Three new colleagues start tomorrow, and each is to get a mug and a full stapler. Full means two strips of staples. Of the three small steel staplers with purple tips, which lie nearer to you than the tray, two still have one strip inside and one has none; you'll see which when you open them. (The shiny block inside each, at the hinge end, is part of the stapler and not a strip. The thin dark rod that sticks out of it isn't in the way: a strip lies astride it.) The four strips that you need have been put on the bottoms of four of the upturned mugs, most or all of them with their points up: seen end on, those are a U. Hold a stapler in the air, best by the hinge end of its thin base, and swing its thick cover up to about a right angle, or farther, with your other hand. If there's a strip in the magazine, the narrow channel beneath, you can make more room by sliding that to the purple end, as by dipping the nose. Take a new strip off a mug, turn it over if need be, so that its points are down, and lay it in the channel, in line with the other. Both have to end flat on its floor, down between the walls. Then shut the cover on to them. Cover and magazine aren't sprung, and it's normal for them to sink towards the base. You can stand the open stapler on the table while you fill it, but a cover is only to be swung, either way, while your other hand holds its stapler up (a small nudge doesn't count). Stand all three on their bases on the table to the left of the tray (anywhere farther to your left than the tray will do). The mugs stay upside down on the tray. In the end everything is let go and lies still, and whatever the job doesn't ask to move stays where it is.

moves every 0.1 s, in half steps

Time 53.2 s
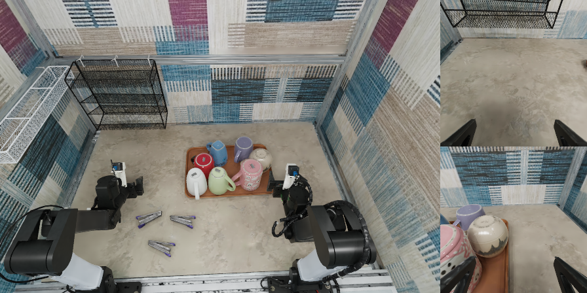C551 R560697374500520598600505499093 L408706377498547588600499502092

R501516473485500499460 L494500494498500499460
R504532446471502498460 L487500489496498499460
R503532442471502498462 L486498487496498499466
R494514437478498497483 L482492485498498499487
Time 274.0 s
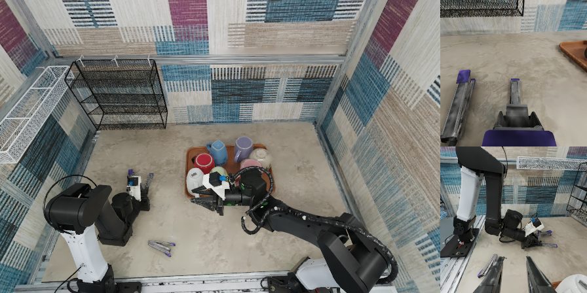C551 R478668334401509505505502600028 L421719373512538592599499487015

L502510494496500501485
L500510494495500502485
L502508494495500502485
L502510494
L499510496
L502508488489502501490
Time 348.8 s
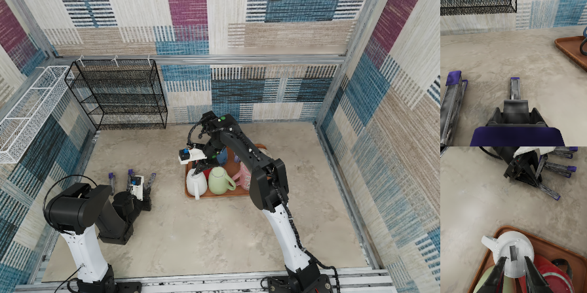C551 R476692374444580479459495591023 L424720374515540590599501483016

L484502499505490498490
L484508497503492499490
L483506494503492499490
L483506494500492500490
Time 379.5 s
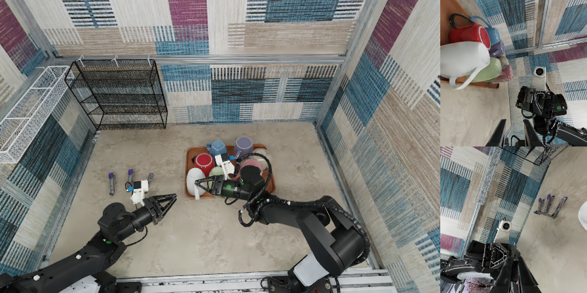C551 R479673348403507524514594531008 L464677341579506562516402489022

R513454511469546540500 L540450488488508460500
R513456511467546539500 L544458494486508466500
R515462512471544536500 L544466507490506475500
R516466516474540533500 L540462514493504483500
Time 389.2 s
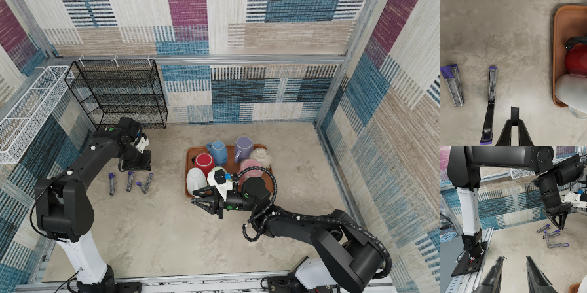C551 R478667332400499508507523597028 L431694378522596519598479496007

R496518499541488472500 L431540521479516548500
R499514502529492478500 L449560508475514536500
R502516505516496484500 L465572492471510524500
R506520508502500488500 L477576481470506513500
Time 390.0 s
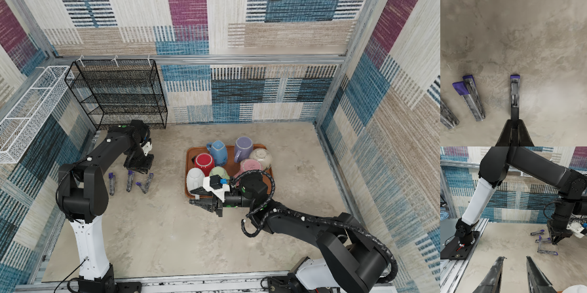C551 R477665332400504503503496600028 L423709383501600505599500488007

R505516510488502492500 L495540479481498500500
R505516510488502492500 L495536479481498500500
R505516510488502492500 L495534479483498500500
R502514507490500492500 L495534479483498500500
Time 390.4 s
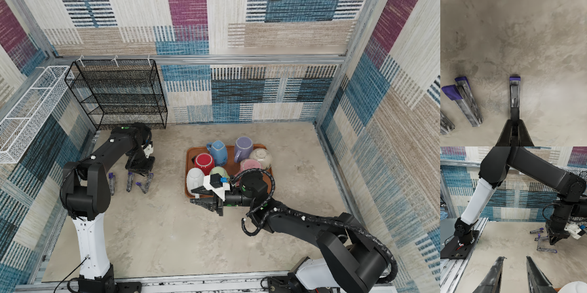C551 R478666333400505504504498600028 L422713382500600501599500488007

R501512503491500495500 L496530480483498500500
R500508500495500496500 L496530480484498499500
R501506498 L496524482485498499500
L496518482487498500500
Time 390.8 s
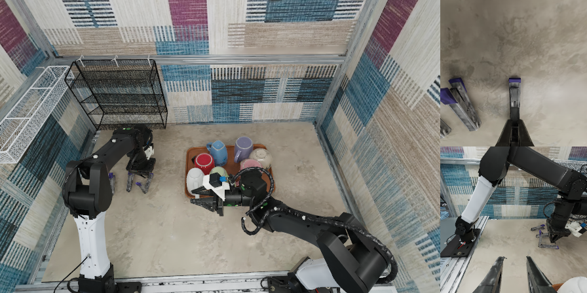C551 R478668333400508504504501600028 L422715382500600499599500488007

L496514482487498500500
L496514482488498498500
L496514482487498500500
L496514482487498500500
L495512484490498499500
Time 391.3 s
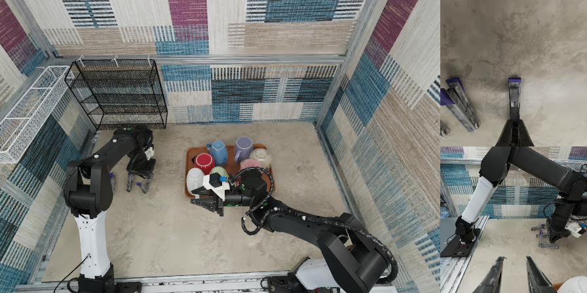C551 R478667333400508504504501600028 L422716381500600497599500488007

L496506486492498499500
L497500490
L500500494
L503500497
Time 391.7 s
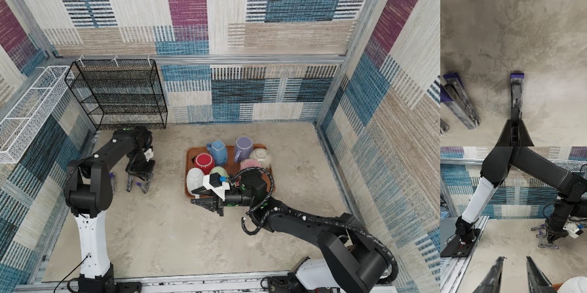C551 R478667333400508504504501600028 L421717379500600494599499489007

hold
hold
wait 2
L501508498498504499500
L501512496496508499500
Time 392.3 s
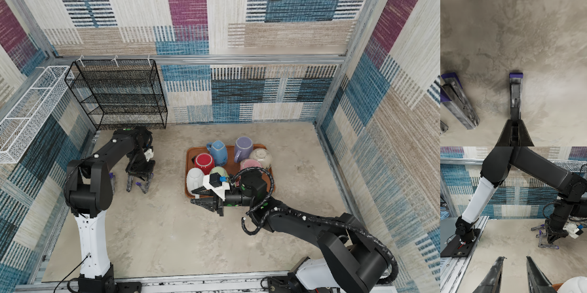C551 R478667333400508504504501600028 L422717379500600493599499488007

L501514496496510499500
L501510498498508499500
L501504498
L500506500498504499500
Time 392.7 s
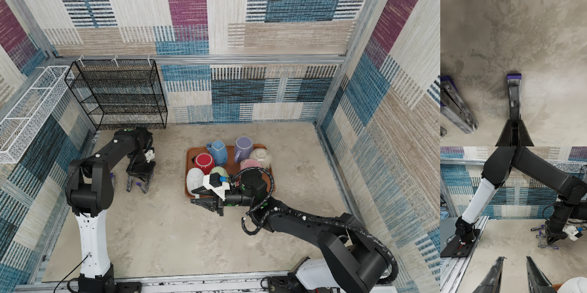C551 R478667333400508504504501600028 L422718379501600492599498486007

L500512500
L498516499496502501500
L498516499
L499510502
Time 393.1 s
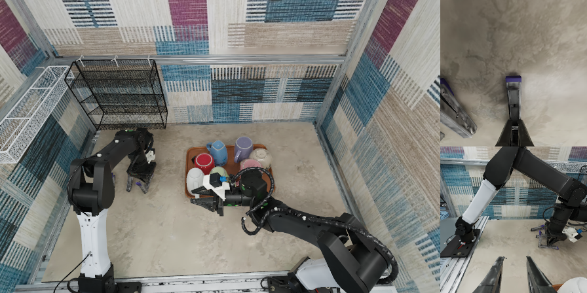C551 R478667333400507504504501600028 L422720379501600490599498485007

L498510499
L498508499
L498510499
L498508499
L498510499
L498508499
L498508499
L498508499
L498508499
L498508499
L498508499
L498508499
L498508499499500502514
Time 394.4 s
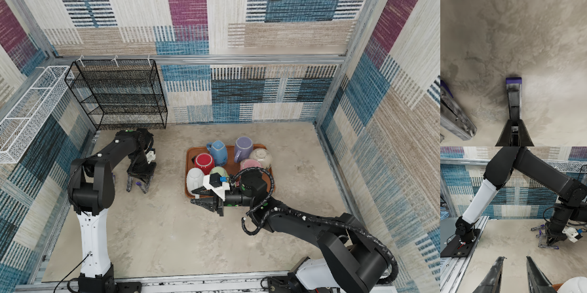C551 R478667333400508504504501600028 L422721379501600490599498485010

L499504497499500502508
L500494500
L505494498
L503494499
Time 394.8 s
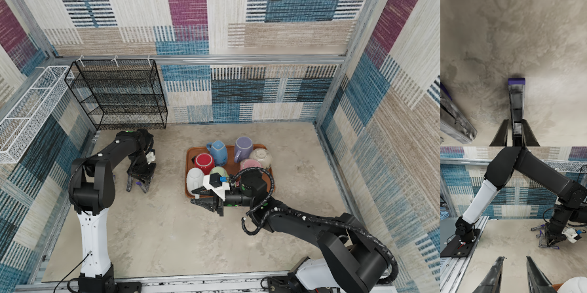C551 R478667333400508504504501600028 L421722379500599490599498485016

L503494499
L503494499
L503494499
L501494498
L501472498504500499500
L501450498511500498500
L500452500511500499500
L501454504511500498500
L501460511511500499500
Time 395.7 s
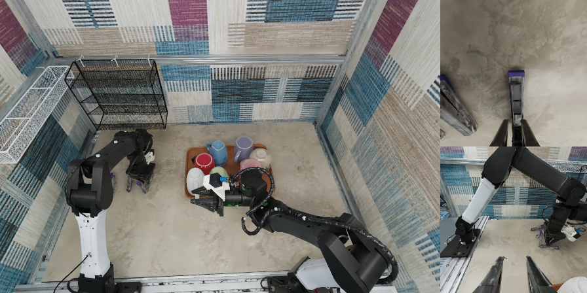C551 R478667333400508504504501600028 L421720378500600491599498485016

L501466509509500499500
L501468509509500499500
L501468509509500499500
L501470509507500498500
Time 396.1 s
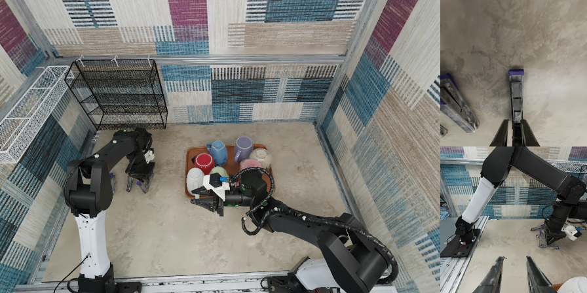C551 R478667333400508504504501600028 L421718378500600493599498485016

L500478506
L501488504
L501494503
L501496503
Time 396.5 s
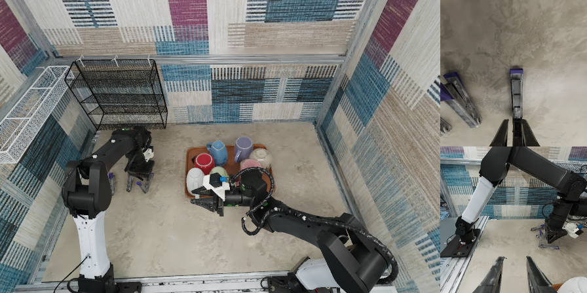C551 R478667333400508504504501600028 L421716379501600494599499485016

hold
hold
hold
hold
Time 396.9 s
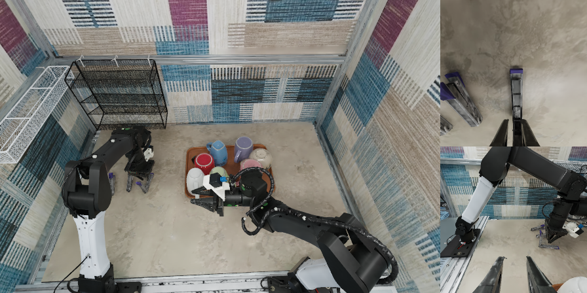C551 R478667333400508504504501600028 L421715379501600494599499485016

L503474497503500499520
L503446497503498499520
L505402510520496496511
L507370523536494493500
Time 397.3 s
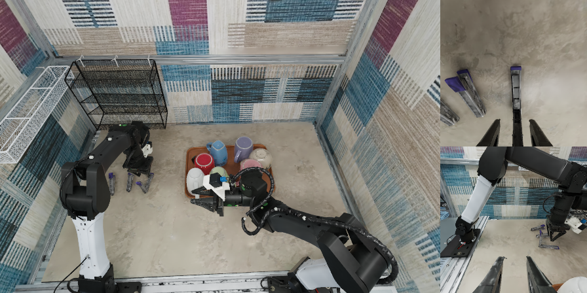C551 R478667333400508504504501600028 L422707380502600499599498485035

L503384497548494491500
L500414475551496492500
L496462450551496492500
L496490456556496492500
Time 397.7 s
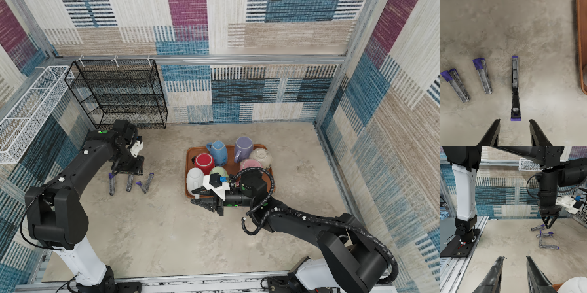C551 R478667333400508504504501600028 L421692370505598521599498486035

L496504473562498492500
L499502485567498491500
L501500498571498491500
L502500505573498489500
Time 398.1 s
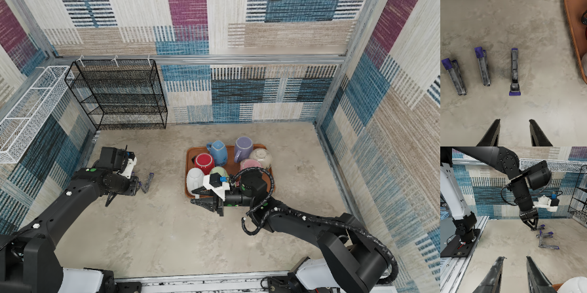C551 R478667333400508504504501600028 L420695359507589545599499486035

L502508518573500489500
L503514528573500489500
L505522546573500489500
L505526559575498490500
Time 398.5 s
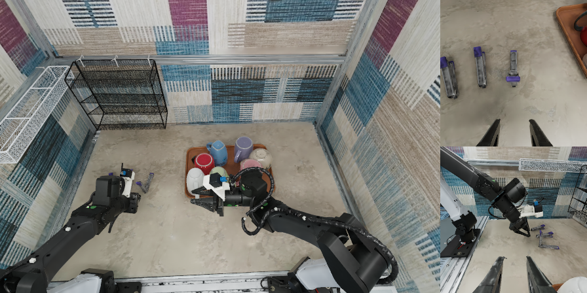C551 R478667333400508504504501600028 L420705355510575566599499485035

L504522569577498491500
L504508573575498490500
L503490571573498491500
L503476565567498491500
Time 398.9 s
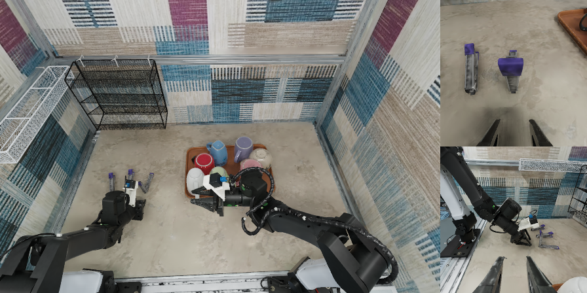C551 R478667333400508504504501600028 L420717358512562578599500485035

L501468553558498492500
L500460544551498494500
L499452540544498494500
L498460531538498494500
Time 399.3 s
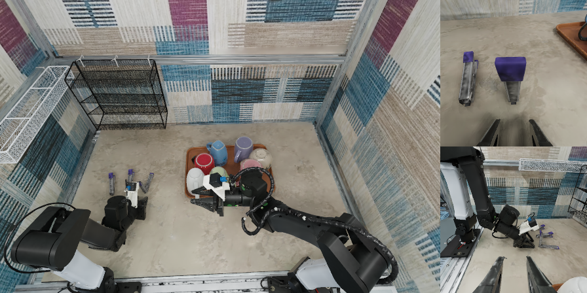C551 R478667333400508504504501600028 L421719363512551585599501485035

L497472520531498496500
L497482514525498496500
L498482512523498495500
L498478512522498497500
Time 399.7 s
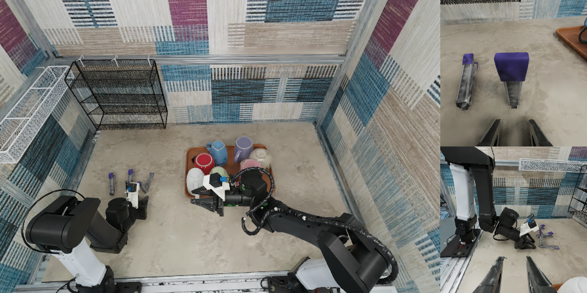C551 R478667333400508504504501600028 L421720364512547587599501486035

L497476509520498496500
L497474508518498498500
L498474506516500497500
L499480504513500498500
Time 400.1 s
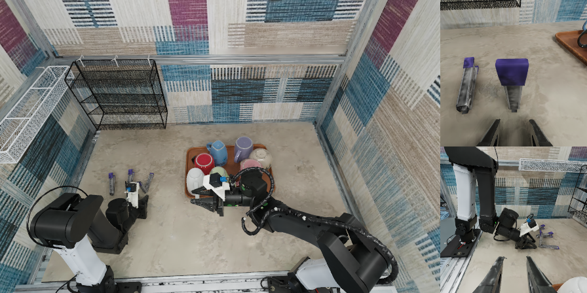C551 R478667333400508504504501600028 L421719365513544589599501486035

L497482501511498498500
L497482503511498498500
L498480506511498498500
L499482508509500499500
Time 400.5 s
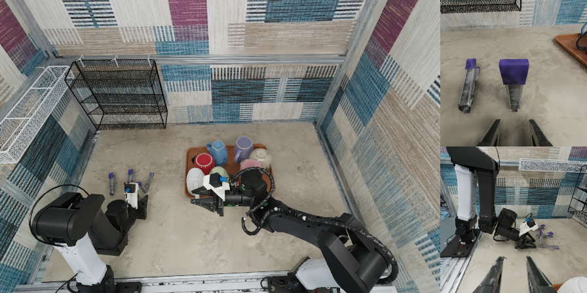C551 R478667333400508504504501600028 L421718364513541590599501486035

L500486506507500498500
L499492502
hold
hold
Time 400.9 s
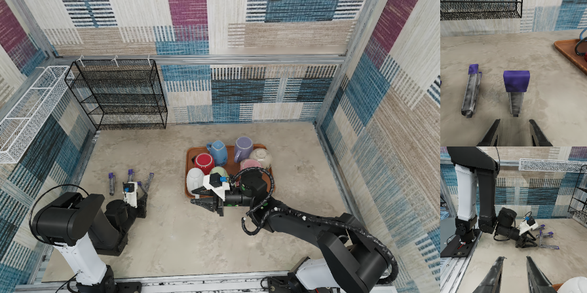C551 R478667333400508504504501600028 L420716365512539591599500486035

hold
L501504498
L501504498
L501504498
hold
L501508509
L504512520
L506514532498500499500
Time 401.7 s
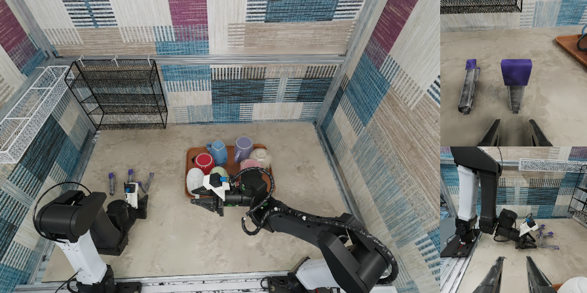C551 R478667333400508504504501600028 L420719365512541590599500486035

L506506542
L506502542
L506510538
L504506525
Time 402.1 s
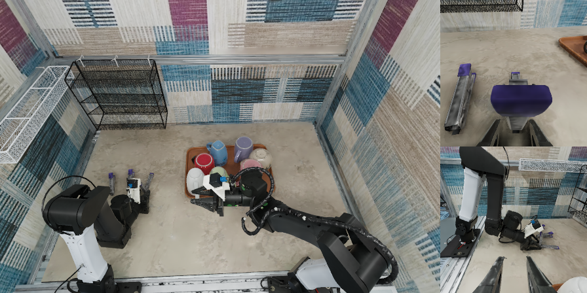C551 R478667333400508504504501600028 L421721371512540591599500486035

L503502516
L502500505499500502465
L502500505499500502465
L502500505499500502485
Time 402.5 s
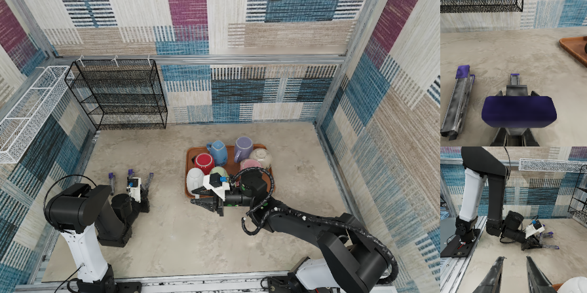C551 R478667333400508504504501600028 L421721372513540591599500486015

L504500506500502500485
L502500505500502500485
L503500503
hold
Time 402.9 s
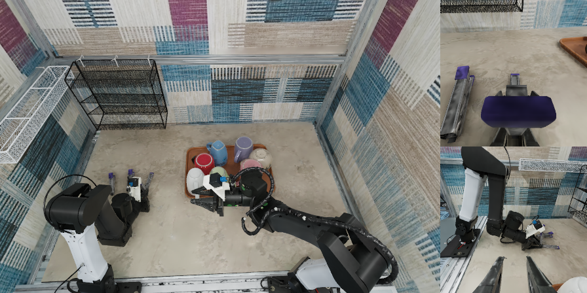C551 R478667333400508504504501600028 L421721373513540591599500486015

L505500493491502501490
L505500487485504501490
L519476475485514499490
L535454467489526496490
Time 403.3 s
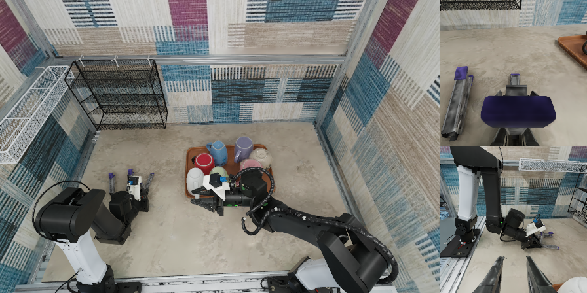C551 R478667333400508504504501600028 L422719372514544589599499485015

L533458471492526497490
L544470458494536498490
L555488445492544499490
L563484435492552497490
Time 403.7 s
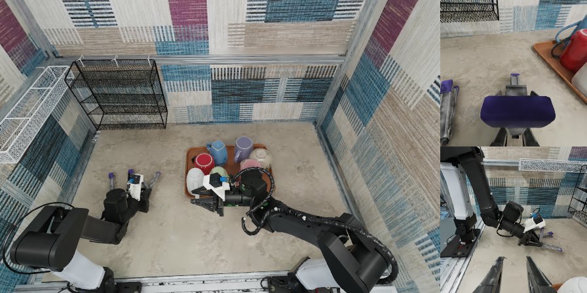C551 R478667333400508504504501600028 L429711367531544584594496467015

L565470434497556497490
L565468434499558497490
L565476429497558497490
L565478427494558498490
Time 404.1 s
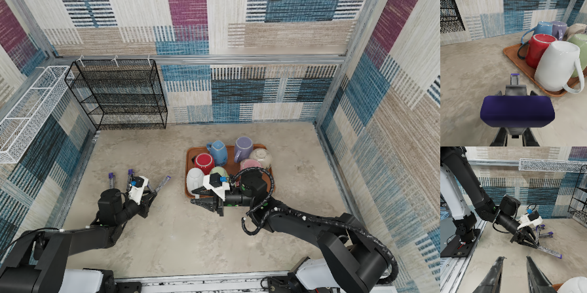C551 R478667333400508504504501600028 L439704359553542574583494444015

L565476429496558499490
L564468431499558497490
L566460436501560496490
L566458436501560496490
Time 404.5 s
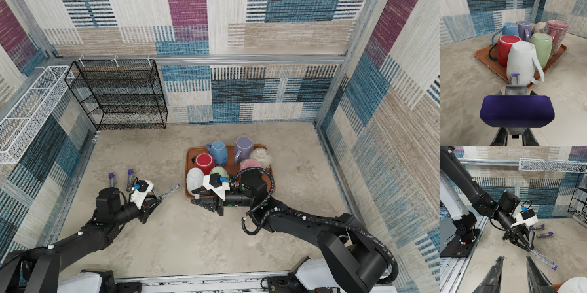C551 R478667333400508504504501600028 L447700350569542558567493426015

L568458432501562496490
R479502499500494500500 L568458431501562496490
R459504496501490498500 L564458431501560496490
R460502499500492500500 L546468446501544496490
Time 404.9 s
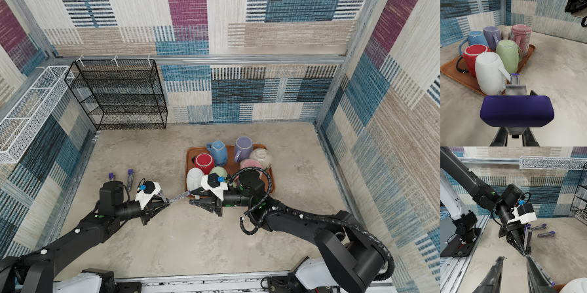C551 R477668333400508503503502600028 L455694344582541541547493412015

R452496498502490501500 L543470449503540497490
R456492500504490501500 L540470452503538497490
R451488500504490501500 L540464457506538496490
R464490500504492501500 L528468467504530495490
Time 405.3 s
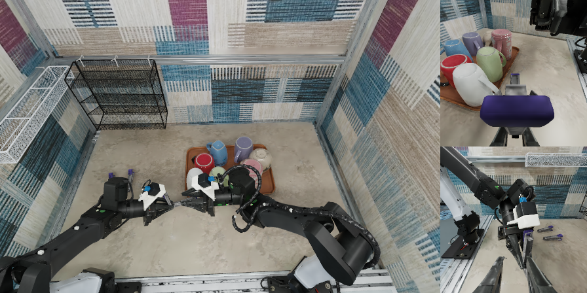C551 R470669332400509497497503600028 L461690338587541526531496405016

R478492501 L526478469502526494490
R487496502 L524484468501524496490
R489496502 L525482471501524496490
R489496502 L524478474502524494490
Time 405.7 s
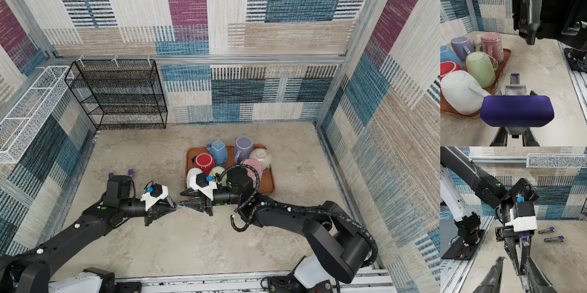C551 R469668332400509496496503600028 L464688336589541520523497403016

R489496502 L521478476502522494490
R490498503 L522480474502522494490
R494500500 L520480473501522496490
L517482476499518496490
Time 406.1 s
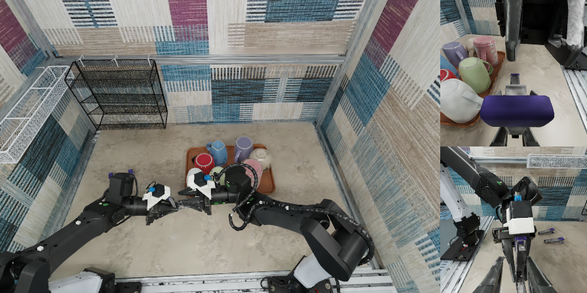C551 R468668332401509495496502600028 L466687335590541514516499401016

L514486479499514496490
L509490480498512495490
L508490482498510495490
L508490484498508493490
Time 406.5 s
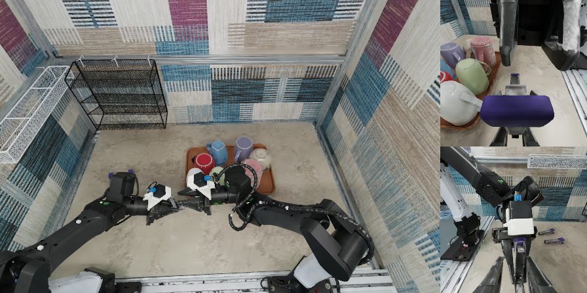C551 R468668332401509495495501600028 L467687334590541513514499401016

L507488486498508493490
L506490487498508495490
L503492491499506496490
L502494494
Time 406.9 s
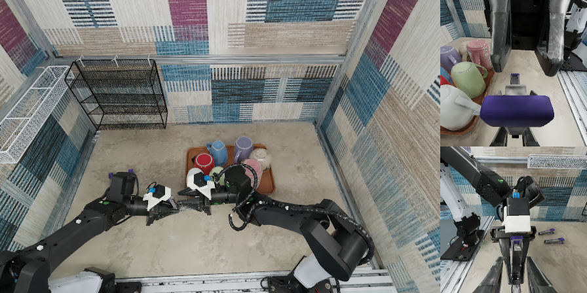C551 R468668332401509495495501600028 L467685332592539510511498401016

hold
hold
hold
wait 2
R487502500500498500500
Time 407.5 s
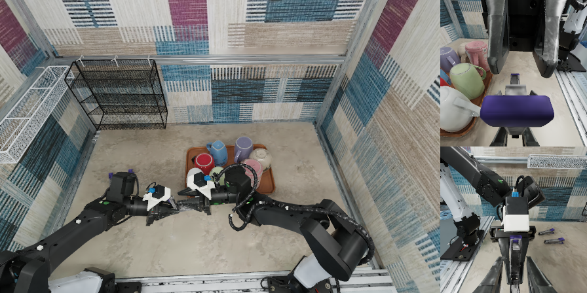C551 R467668332401509495495501600028 L468685332592538509510498401016

R475502498500496500500
R461504495501492498500
R455504495501490498500
R457504496502492501500
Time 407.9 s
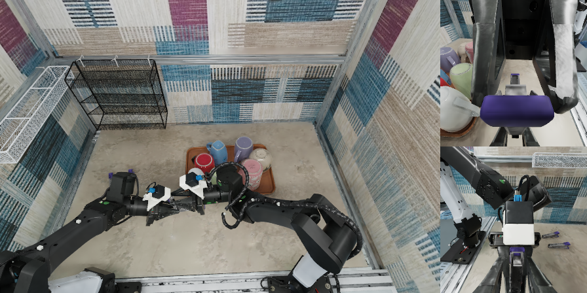C551 R461668332401509491491501600028 L468685332592538509510498401016

R461506495500492500500
R478506497500496500495
R490500499502498501495
R500496500502500501495
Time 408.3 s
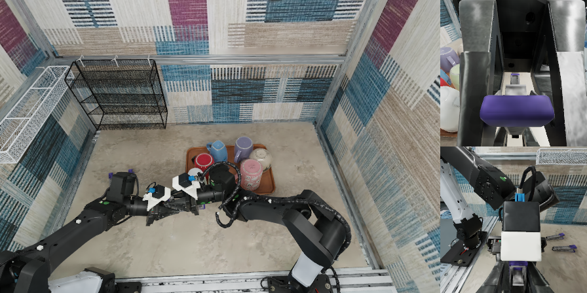C551 R457670331401510488488502599024 L468685332592538509510498401016

R500496500502500501495
R500496500502500501495
R500496500502500501495
R501498498502498501495
